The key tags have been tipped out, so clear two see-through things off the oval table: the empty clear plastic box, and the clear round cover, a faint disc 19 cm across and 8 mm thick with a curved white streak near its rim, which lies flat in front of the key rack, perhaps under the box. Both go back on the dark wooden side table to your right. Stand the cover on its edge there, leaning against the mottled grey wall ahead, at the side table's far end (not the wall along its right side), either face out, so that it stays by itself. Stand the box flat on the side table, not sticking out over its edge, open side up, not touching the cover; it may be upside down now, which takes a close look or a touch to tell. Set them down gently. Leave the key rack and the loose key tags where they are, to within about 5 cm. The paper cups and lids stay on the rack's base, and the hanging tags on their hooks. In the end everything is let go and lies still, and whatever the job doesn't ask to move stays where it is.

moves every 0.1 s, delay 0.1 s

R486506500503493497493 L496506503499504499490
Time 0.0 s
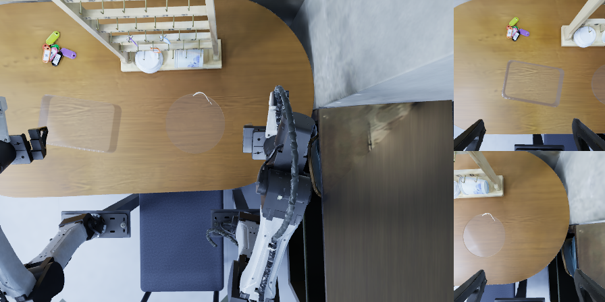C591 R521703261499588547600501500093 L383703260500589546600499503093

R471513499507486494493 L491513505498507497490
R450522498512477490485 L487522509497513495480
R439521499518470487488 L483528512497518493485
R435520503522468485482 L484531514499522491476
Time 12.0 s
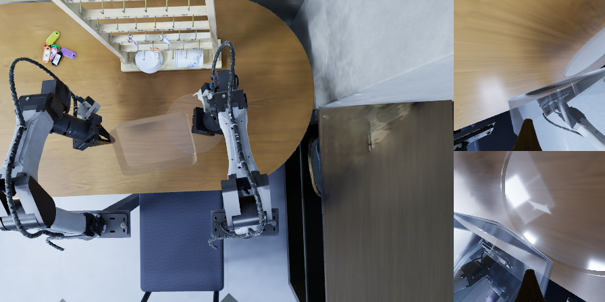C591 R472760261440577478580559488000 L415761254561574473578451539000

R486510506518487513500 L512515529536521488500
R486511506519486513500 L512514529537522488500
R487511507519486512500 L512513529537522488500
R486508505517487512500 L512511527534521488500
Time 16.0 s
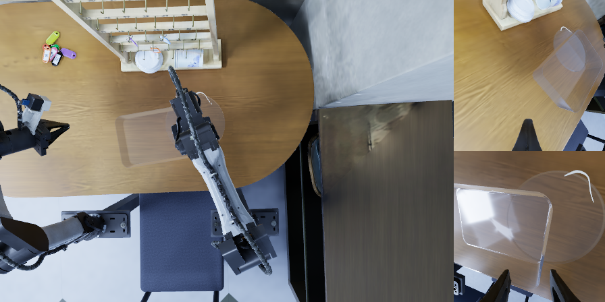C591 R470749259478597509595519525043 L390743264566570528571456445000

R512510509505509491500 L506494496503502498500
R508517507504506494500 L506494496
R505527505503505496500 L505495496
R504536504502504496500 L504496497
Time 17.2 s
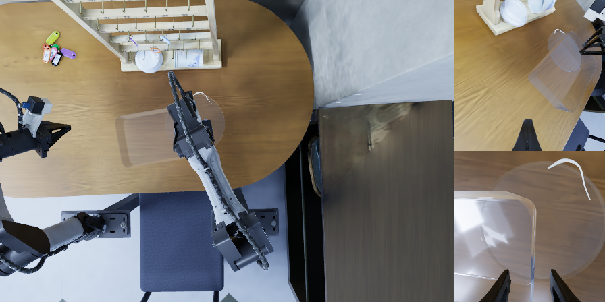C591 R472762260487598513598511518033 L392741263568567529569456442000

R503510501501502496478
R503509502501502497500
R502508501
R502507501
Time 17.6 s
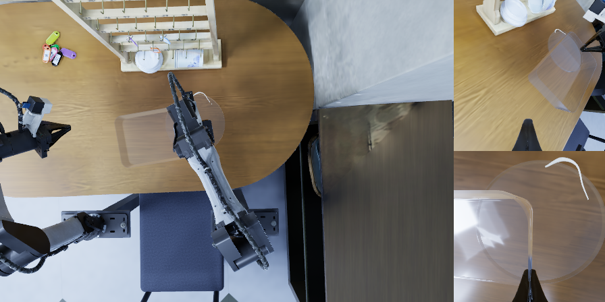C591 R472763260488598514598509517003 L392741263568567529569456442000

R502506501
R502506501
R502505501
R502505501
R502505501
R502505501
R502505501
R501505501
R508490498500501498498
R515476495499502498498
R539473486496509499498
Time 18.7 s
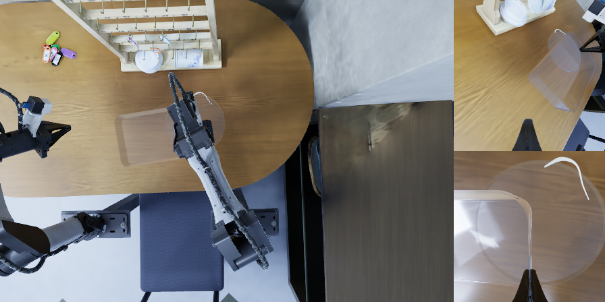C591 R472763260489598514598509516003 L392741263568567529569456442000

R560470479494516501498
R577471473494522503498
R580477465493523504498
R576483460493522505498
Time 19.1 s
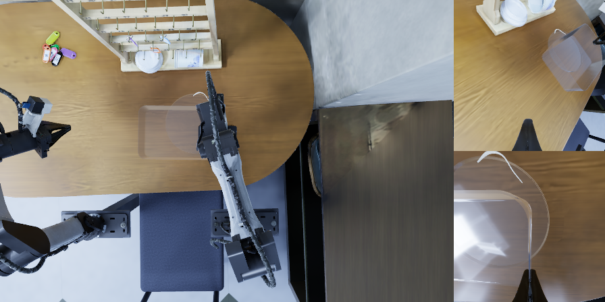C591 R493757257494599512600507494003 L392741263568567529569456442000

R572485459493522506498
R568484459496522506498
R566483459498522505498
R564482457500522504498
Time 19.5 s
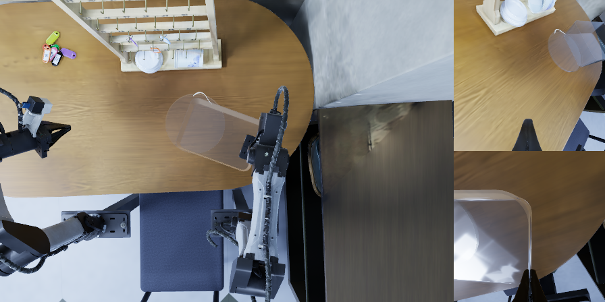C591 R521755246496600508592507461003 L392741263568567529569456442000

R562482456501522503498
R561481455502521502498
R560479457504521500498
R562476459505521498498
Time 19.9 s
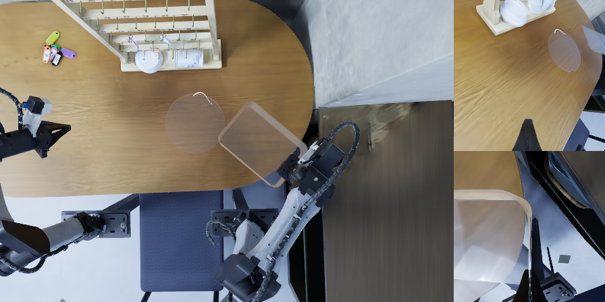C591 R547752228499600507570506429003 L392741263568567529569456442000

R563477459504521497498
R563481457503521497498
R563484456503521496498
R565487456504522495498
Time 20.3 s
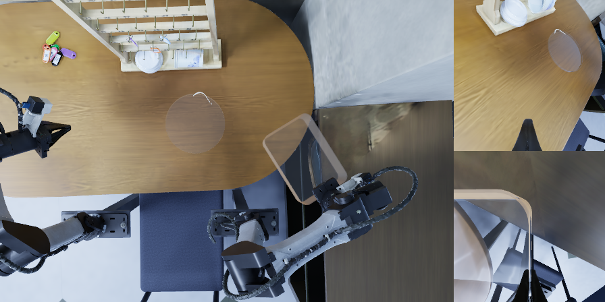C591 R566750214504600507548505412003 L392741263568567529569456442000

R568489456504523493498
R570493459505523493498
R570497461505523492498
R557500470505519493498
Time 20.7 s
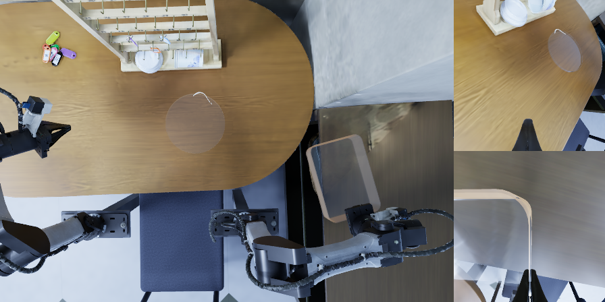C591 R590751196509599506520504402003 L392741263568567529569456442000

R544502478505516494498
R527503489504510495498
R517505493502506496498
R509510495501504497498
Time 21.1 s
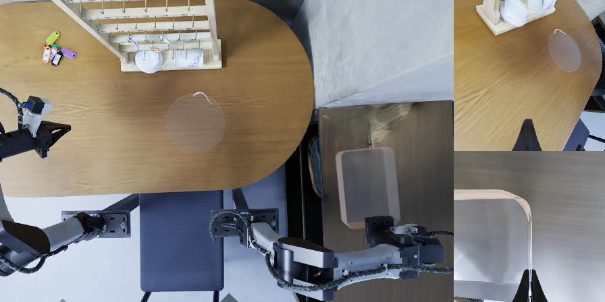C591 R599755192513599509508508401003 L392741263568567529569456442000

R506516495501503498498
R506515495501503498498
R505515495501503499498
R505515495
